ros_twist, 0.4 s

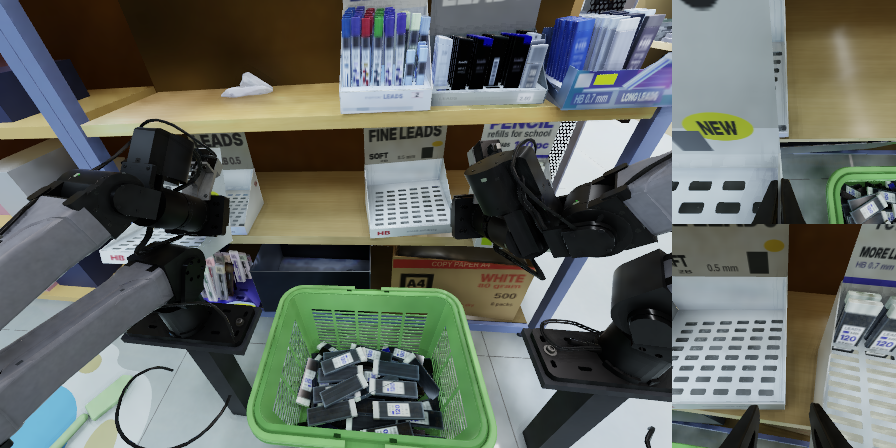R 226 -145 88, 91 14 -40, 16 -99 2, 38. L 171 313 83, 73 4 -68, 3 -100 -2, 3. Camera -244 -1 405, 78 17 -61, 15 -99 -8

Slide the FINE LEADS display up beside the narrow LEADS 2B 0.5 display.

right_twist: {linear: {x: 0.000, y: 0.000, z: 0.000}, angular: {x: 0.00, y: 0.00, z: 0.00}}
right_gripper: {position: 0.038}
left_twist: {linear: {x: 0.003, y: 0.026, z: 0.001}, angular: {x: 0.02, y: -0.03, z: 0.14}}
left_gripper: {position: 0.001}
